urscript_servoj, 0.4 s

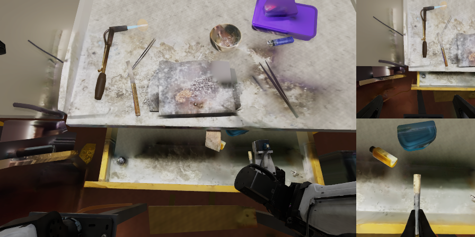R joints 62 112 16 20 27 53, 167 -163 -93, 50 -2 -87, 6 -100 6, 6. L joints 13 76 97 -84 6 11, 269 354 315, 46 0 -89, 1 -100 1, 95. Camera 94 54 514, 36 3 -93, 3 -100 -2
servoj([1.0742, 1.9627, 0.2859, 0.3534, 0.4655, 0.9314]) # right
rq_move(238) # right
servoj([0.2317, 1.3227, 1.6896, -1.4708, 0.1118, 0.1851]) # left
rq_move(0) # left

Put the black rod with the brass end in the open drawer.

servoj([0.9861, 2.4340, 0.3807, 0.8277, 0.4337, 0.8323]) # right
rq_move(255) # right
